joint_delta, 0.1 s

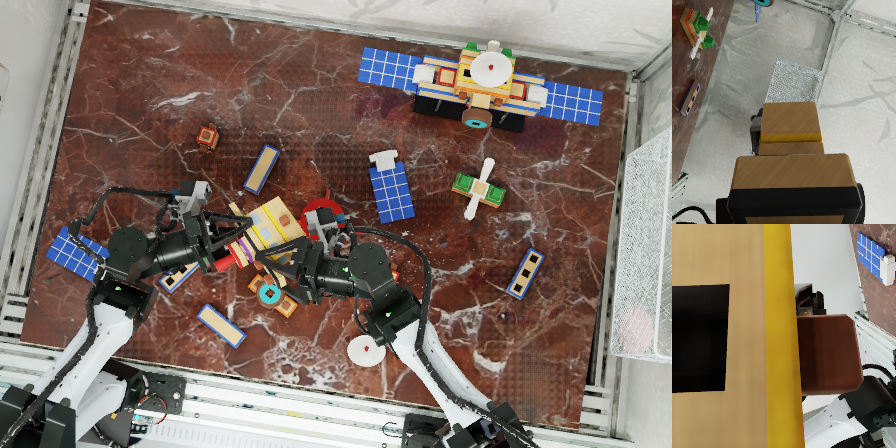R joints 41 88 50 24 -48 99, 239 65 241, 1 99 -16, -33 -14 -93, 62. L joints -12 70 28 37 52 -105, 293 109 234, 44 -90 -5, 31 10 95, 31. Camera 126 -62 1361, 17 3 -98, 15 -99 0

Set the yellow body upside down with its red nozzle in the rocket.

R502501512520510510491 L499499501502496499469
